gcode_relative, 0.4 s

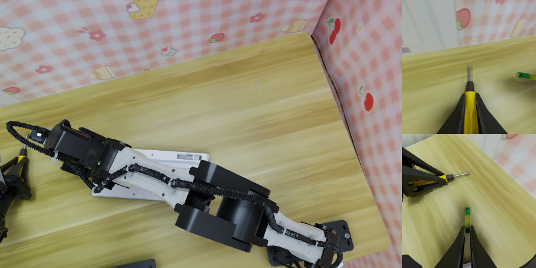R 322 286 37, 33 60 -73, 86 -51 -3, 9. L 321 425 17, 85 -23 -48, -23 -97 5, 17. Camera 141 0 758, 22 -4 -98, -19 -98 0

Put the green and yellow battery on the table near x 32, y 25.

T1 G91 G1 X0.2 Y-0.3 Z-5.9 A0.2 B0.2 C0.0 S3.9
T2 G91 G1 X0.5 Y-0.3 Z-7.2 A0.1 B-0.1 C0.0 S0.0
